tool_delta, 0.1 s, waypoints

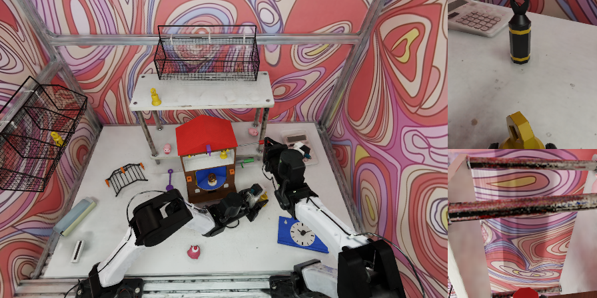R 145 610 524, -20 13 97, 4 99 -12, 14. L 145 828 421, 81 27 52, 54 0 -84, 28. Camera 873, 0 78 63, 100 1 0

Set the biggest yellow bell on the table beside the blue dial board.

R499500499500499501497 L494503509496503501472
